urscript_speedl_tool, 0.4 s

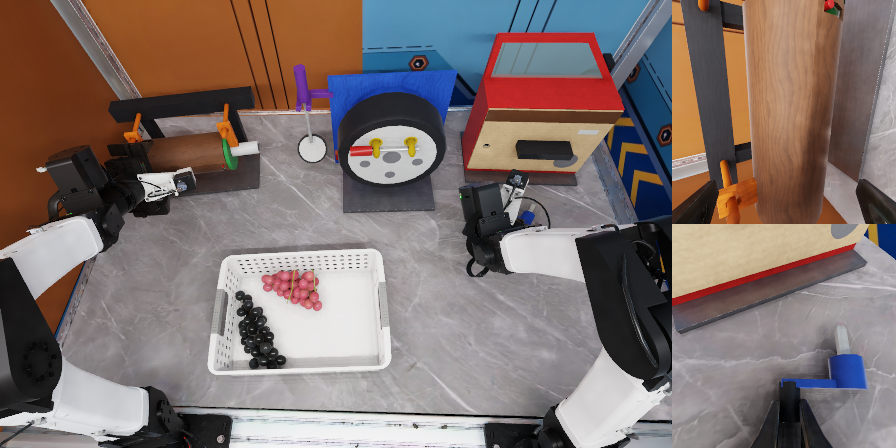R 299 700 406, 46 64 62, 83 -8 -55, 16. L -389 577 477, 9 48 87, 5 87 -49, 98. Camera 720, -5 86 50, 100 6 0

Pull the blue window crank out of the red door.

speedl(in_tool([0.002, 0.000, -0.001, 0.00, 0.01, 0.02]), a=5) # right
rq_move(157) # right
speedl(in_tool([0.000, 0.000, 0.000, 0.00, 0.00, 0.00]), a=5) # left
rq_move(0) # left
